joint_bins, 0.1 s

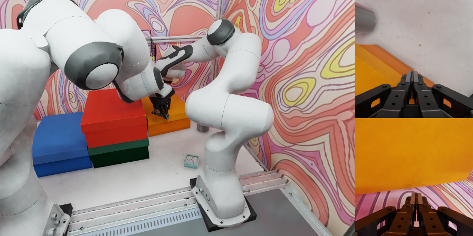R joints -39 56 53 -98 -31 160 138, 760 -171 150, 40 44 -80, -31 89 34, 1. L joints 73 -40 -121 -119 -70 141 96, 396 -194 135, 10 -31 -94, -57 76 -31, 1. Camera -460 -37 644, 83 -21 -52, -25 -97 0

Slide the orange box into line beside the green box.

131 130 127 131 128 128 128 1 129 127 127 128 126 128 129 0
